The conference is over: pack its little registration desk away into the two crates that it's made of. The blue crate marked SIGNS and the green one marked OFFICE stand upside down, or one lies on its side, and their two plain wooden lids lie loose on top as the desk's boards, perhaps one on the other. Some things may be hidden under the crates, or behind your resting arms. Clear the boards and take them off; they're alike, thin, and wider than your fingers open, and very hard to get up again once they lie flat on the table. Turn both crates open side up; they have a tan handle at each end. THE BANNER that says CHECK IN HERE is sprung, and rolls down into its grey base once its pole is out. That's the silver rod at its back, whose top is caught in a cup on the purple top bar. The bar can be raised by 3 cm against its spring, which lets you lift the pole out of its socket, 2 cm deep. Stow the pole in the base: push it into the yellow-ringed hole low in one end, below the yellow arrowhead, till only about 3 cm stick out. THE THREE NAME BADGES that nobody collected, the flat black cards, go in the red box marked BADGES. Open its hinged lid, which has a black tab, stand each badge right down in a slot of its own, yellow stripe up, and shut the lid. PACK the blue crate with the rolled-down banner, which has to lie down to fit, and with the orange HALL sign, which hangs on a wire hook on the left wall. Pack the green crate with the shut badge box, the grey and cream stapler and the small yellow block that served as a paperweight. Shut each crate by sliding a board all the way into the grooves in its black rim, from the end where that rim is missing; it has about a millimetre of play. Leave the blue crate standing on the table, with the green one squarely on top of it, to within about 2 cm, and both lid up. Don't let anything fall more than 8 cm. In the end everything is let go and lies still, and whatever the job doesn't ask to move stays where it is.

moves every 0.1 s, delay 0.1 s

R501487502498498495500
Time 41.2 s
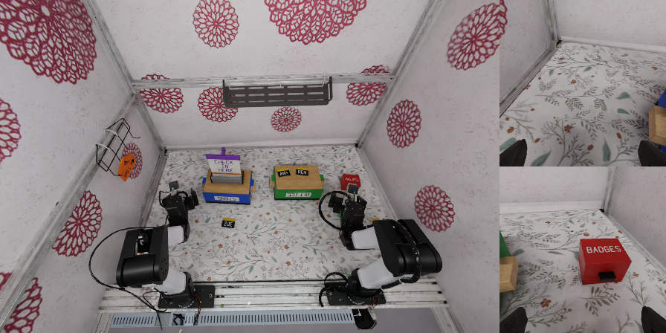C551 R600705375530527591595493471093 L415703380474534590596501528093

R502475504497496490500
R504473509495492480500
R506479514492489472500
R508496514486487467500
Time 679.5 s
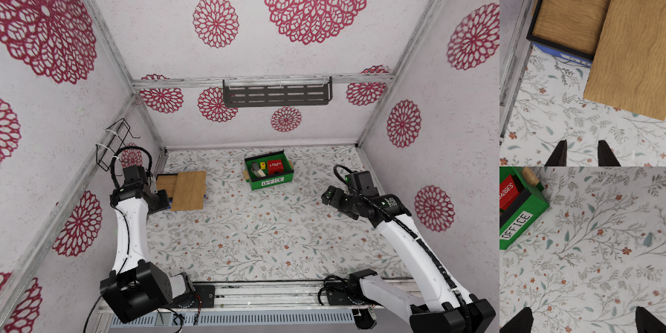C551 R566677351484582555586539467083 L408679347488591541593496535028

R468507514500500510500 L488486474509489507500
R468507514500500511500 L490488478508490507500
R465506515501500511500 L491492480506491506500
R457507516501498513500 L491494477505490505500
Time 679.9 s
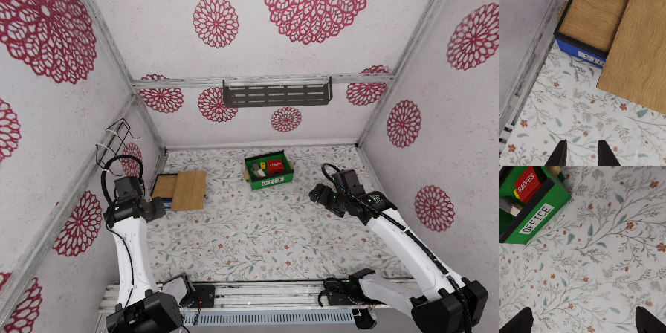C551 R557678354476580554583546469083 L407675341481587546591497542028

R466507513501499510500 L491494481505492505500
R466506514501499511500 L492495485504493505500
R464505515501499512500 L493498488503494504500
R457506517501498513500 L493499488502494504500
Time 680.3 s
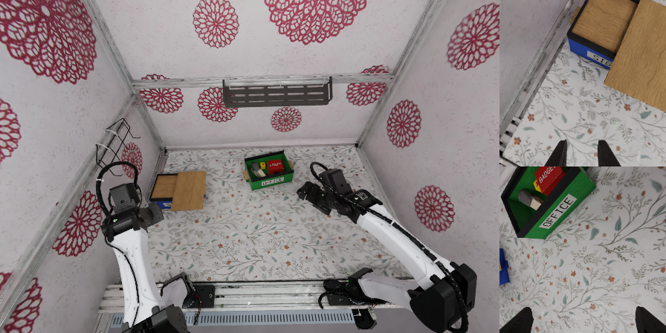C551 R545680358467577554579554472083 L406672336477584549589498546028

R466507514500499510500 L493499489502495503500
R465505514501499511500 L494500492501496503500
R463503515502498512500 L494501495501497503500
R456504517502497513500 L495502497501498502500
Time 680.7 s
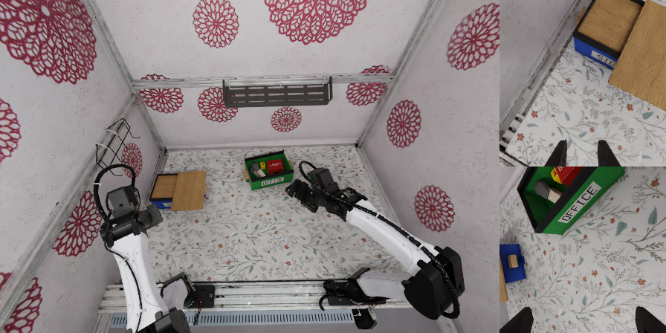C551 R533682362457573553574562475083 L405672334475583549588498548028

R465504514501498510500 L495502497501498503500
R464503515501498511500 L495502497501498502500
R461499516502498512500 L496502498501498502500
R454498518503497514500 L496501498501498503500
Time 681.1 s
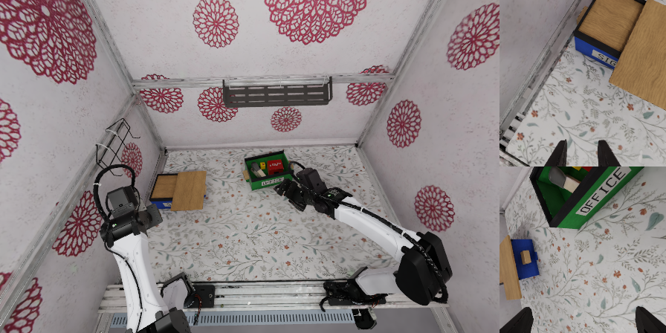C551 R524685364451570552570567476083 L405672334475583549587498549028

R462496516503498512500 L496501498501498503500
R461492517504498513500 L496501498501498503500
R459490519504497514500 L495501498501498503500
R452492521504497515500 L495501498501498503500
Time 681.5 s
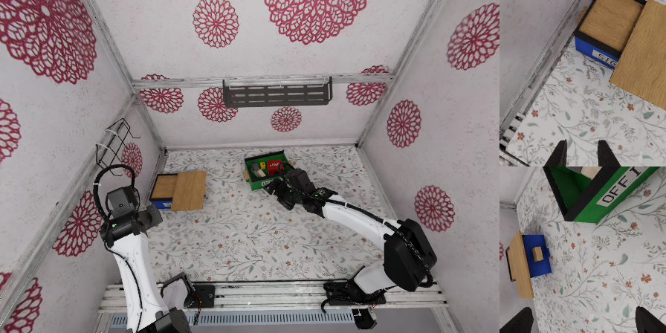C551 R512687368443564550564574478083 L405672334475583549587498549028

R462494516504497512500 L495501498501498503500
R461494515504497512500 L495501498501498503500
R459492516504497513500 L496501498501498503500
R452493519504496515500 L496500499501498502500
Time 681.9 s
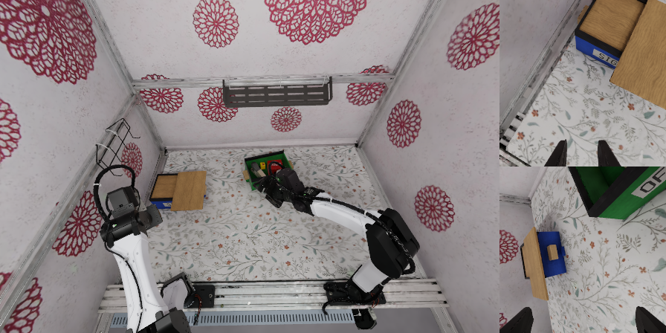C551 R499689372434557549556581482083 L405672334474584549587498549028

R462494515503497512500 L496499499502498502500
R462494515503497513500 L496499500502498502500
R460492516503497514500 L496499500502499502500
R452493518504496515500 L496499500502499502500
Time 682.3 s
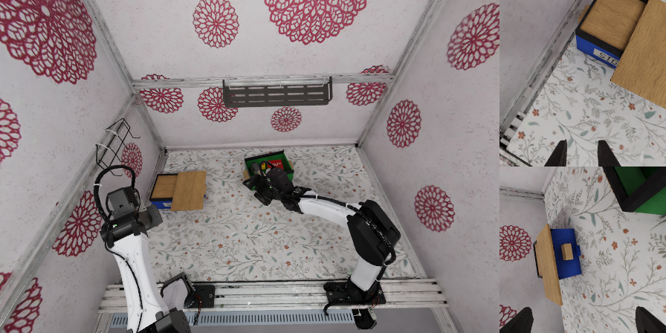C551 R490689376428550548549586484083 L405672333474584549587498549028

R462495513503496512500 L496499500502499502500
R463496513502496512500 L497499500502499502500
R461494514503496513500 L497499500502499502500
R453494517503496514500 L497499501
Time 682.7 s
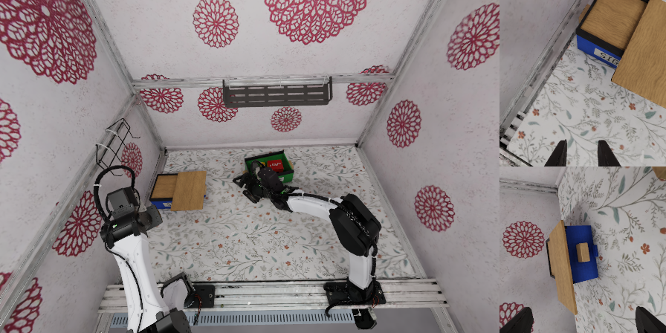C551 R478690380422542546541590487083 L405672333474583549587498549028

R463497511502497511500 L496499501
R463499510502496512500 L496499501
R462497512502496513500 L496498502
R455497516503496514500 L497498502
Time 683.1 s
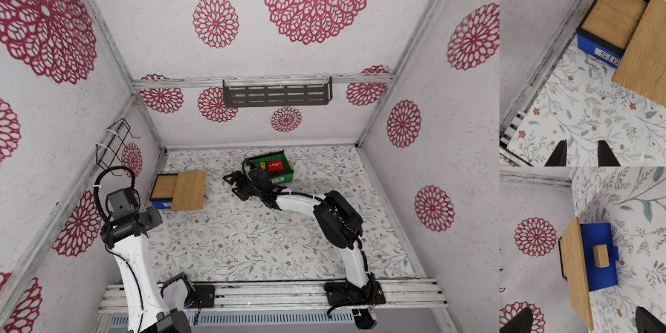C551 R466691384417533544532594489083 L405673333474584548587498550028

R465499511502496511500 L497498502
R465501509502496511500 L497498502
R464501510502496512500 L497498502
R461500513502496513500 L497498502
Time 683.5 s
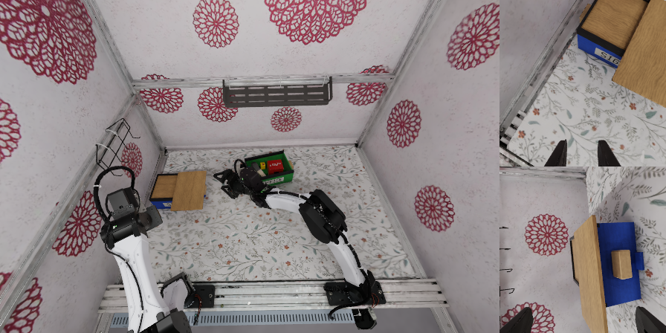C551 R455691388412524542522597492083 L405673333474583549587498550028

R468504509501496510500 L497498502
R479511505500497507493 L498499501
R488515503501498505493 L498499500
R492517502501499504486
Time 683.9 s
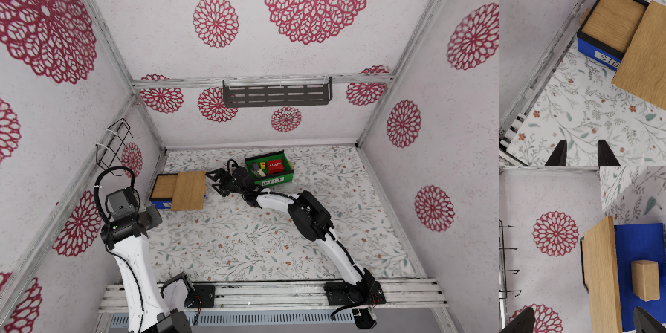C551 R447694390410517539516598492077 L404672334473582550587498550028

R493518502501499503486
R494515501501499503486
R494510501502499503486
R494508501502499503486
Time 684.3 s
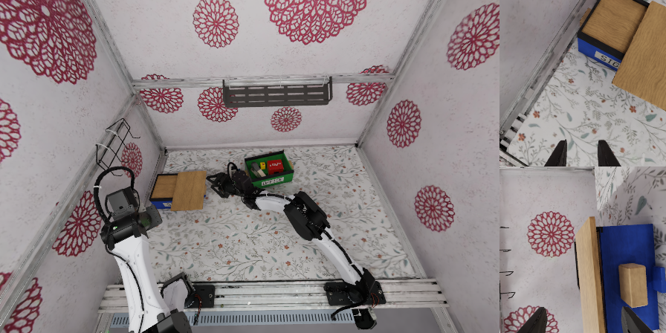C551 R446699390410517539515599492055 L404672333473582550587498550028

R494509501502499503490
R494511501501499503495
R495511501
R496509501
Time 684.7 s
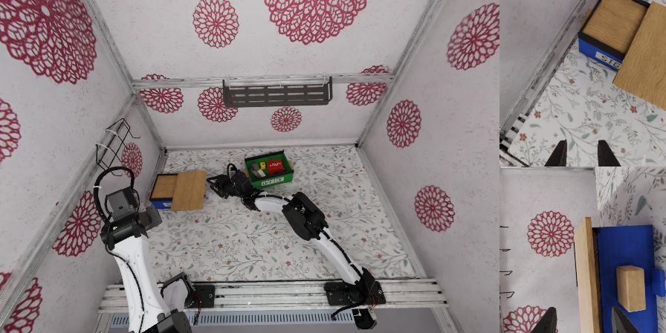C551 R445701391409516539514599492045 L404672333472582550587499550028

R497505501
R497503500
R497503500
R498504500
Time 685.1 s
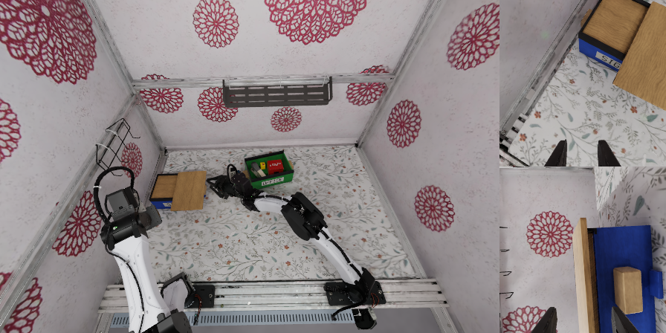C551 R445701391409515539513599493045 L404672333472582550587499550028

R498504500
R498504500
R498504500
R498505500
R498505500
R499505499
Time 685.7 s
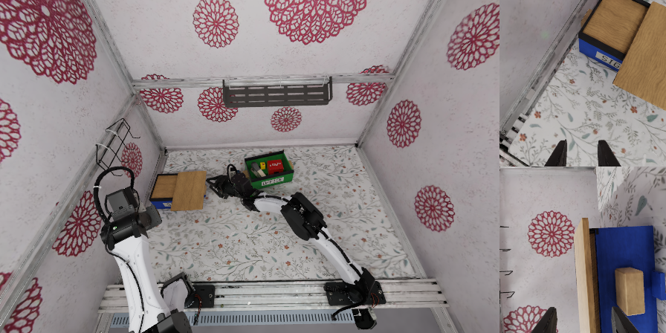C551 R445702391409514539512599493045 L404672333472582550587499550028

R499503499
R499502499
R499502499
R499502499
R499502499
R499503499
R499503499
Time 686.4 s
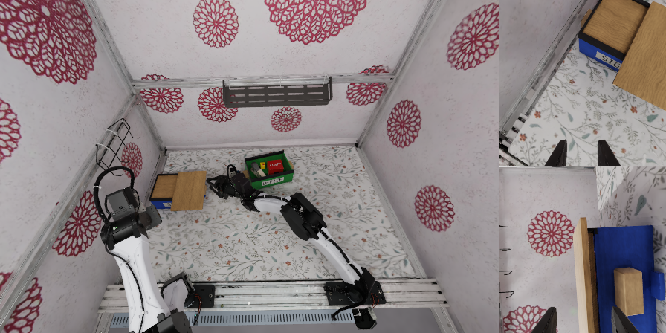C551 R444702391409514539512599493045 L404672333472582550587499550028

R500503500
hold
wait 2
R497501502501500501500
R489502506502500504500
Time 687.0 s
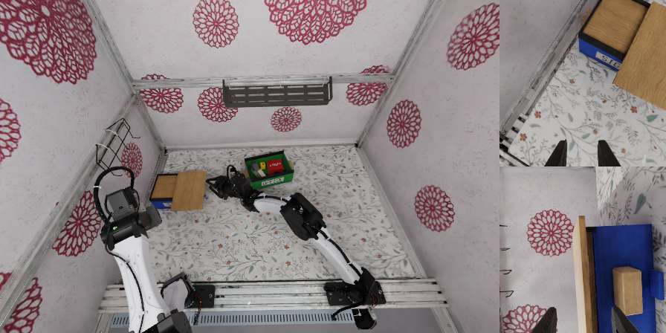C551 R444702391409513539511599494045 L404672333472582550587499550028

R480502509503500507500
R475503509504500509500
R477503506503500509500
R484502504502500507500
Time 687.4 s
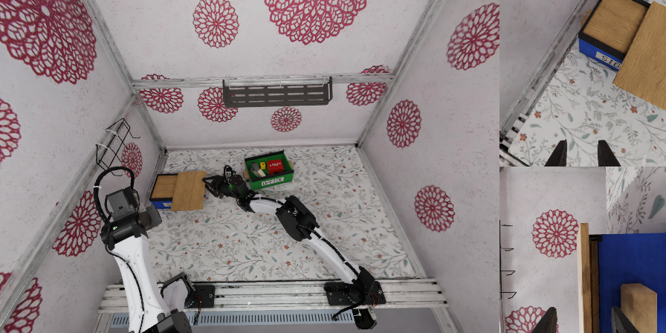C551 R437704393407504537504600498045 L404672333472582550587499550028

R493498503501501505500
R499495504501501503500
R501495503
R501497503
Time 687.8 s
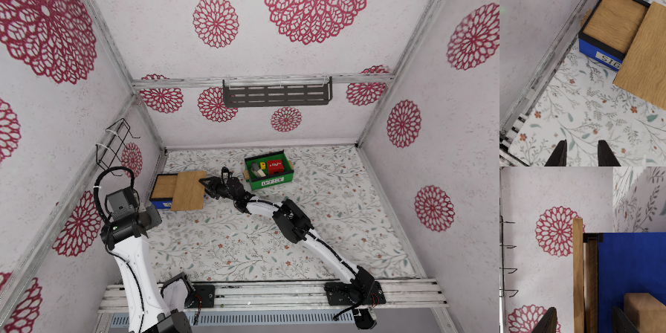C551 R434704393407500537500600499045 L404672333472582550587499550028

R502498503
R502499503
R502499503
R502500503
R502500503
R501500503
R502500503
R502500503
R501500503
R502500503
R502500503
R502500503
R502500503
R501500503
R501500503
R501500503
R501500503
R501500503
R502500503
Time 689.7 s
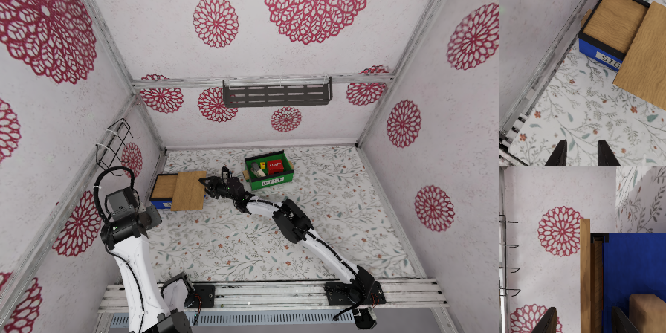C551 R434703393407499537499600499045 L404672333472582550587499550028

R501502502
R501502501
R501502501
R501502501499501499460
R501502501499501499460
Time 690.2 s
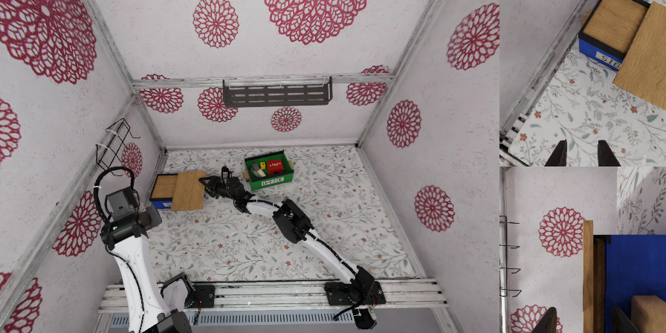C551 R434703394407499537499600499023 L404672333472582550587499550028

R501502501499501499478
R501501501500501500495
R501501501500501500495
R501501501500501500495
R502490501
R502479501
R511467503500503500495
R519456504500505500495
